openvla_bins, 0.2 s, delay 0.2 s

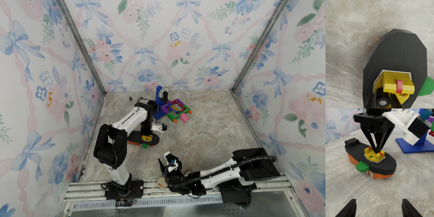R 9 265 724, -50 -49 71, 85 -41 32, 55. L -93 155 839, -2 62 78, -1 78 -62, 18. Camera 859, 1 -62 -78

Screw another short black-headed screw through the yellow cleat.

128 128 128 128 128 128 154 128 128 128 128 128 128 89
